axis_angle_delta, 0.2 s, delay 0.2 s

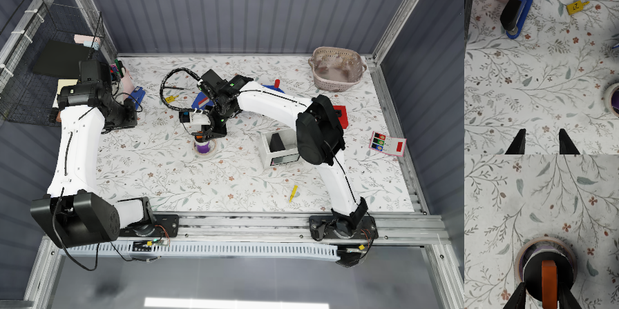R 281 128 90, -7 48 -87, 99 13 -1, 27. L 257 344 202, 42 6 -91, 14 -99 0, 28. Camera -196 23 840, 47 2 -88, 1 -100 -1

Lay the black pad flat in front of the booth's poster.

right position: 0.5 -2.0 4.9; rotation: 0.66 -0.07 -0.75 1.1; gripper: 2.8
left position: 0.0 0.0 0.0; rotation: 0.75 -0.02 0.66 0.1; gripper: 2.8
